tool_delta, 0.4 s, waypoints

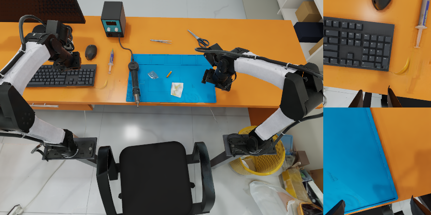R 256 767 467, 4 98 18, 94 2 -34, 81. L -375 688 509, -4 94 33, 99 0 14, 29. Camera 841, 1 91 42, 100 -1 0

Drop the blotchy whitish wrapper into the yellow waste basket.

R455340504501502478501 L500500500500500500501
